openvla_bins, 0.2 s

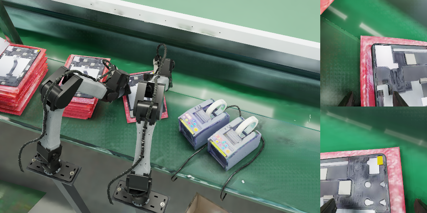R -26 -126 1544, -25 -12 96, 97 -5 24, 92. L -176 -91 1527, 11 -20 97, 95 -27 -16, 48. Camera 1203, -1 -59 -81

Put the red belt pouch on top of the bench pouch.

128 128 128 128 128 128 254 128 129 128 128 128 128 129
